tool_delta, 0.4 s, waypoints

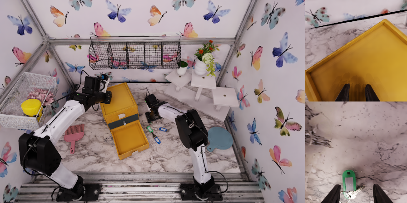R -2 863 546, -15 92 36, 93 0 38, 45. L -253 657 568, 17 69 71, 97 1 -24, 21. Camera 893, 0 78 62, 100 0 0

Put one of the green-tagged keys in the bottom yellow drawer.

R502493507500502502501 L471499507500489500499
